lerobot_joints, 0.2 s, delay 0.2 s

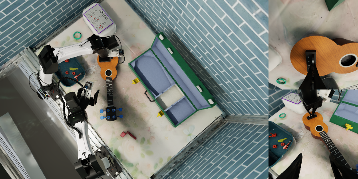R joints 73 96 66 -18 32 31, 213 80 149, 67 37 -64, 49 -87 0, 66. L joints -14 119 99 -65 1 21, 401 198 79, 6 -4 -100, -58 -82 0, 3. Camera 307 -181 1269, 8 10 -99, 77 -64 0
{"right_j1.pos": 72.9, "right_j2.pos": 96.3, "right_j3.pos": 65.8, "right_j4.pos": -18.3, "right_j5.pos": 32.1, "right_j6.pos": 30.8, "right_grip.pos": 70, "left_j1.pos": -14.0, "left_j2.pos": 119.4, "left_j3.pos": 98.5, "left_j4.pos": -64.8, "left_j5.pos": 1.3, "left_j6.pos": 20.8, "left_grip.pos": 3}

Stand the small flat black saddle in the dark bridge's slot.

{"right_j1.pos": 72.9, "right_j2.pos": 96.3, "right_j3.pos": 65.8, "right_j4.pos": -18.3, "right_j5.pos": 32.0, "right_j6.pos": 30.8, "right_grip.pos": 70, "left_j1.pos": -14.0, "left_j2.pos": 119.6, "left_j3.pos": 97.1, "left_j4.pos": -63.2, "left_j5.pos": 1.3, "left_j6.pos": 20.9, "left_grip.pos": 0}
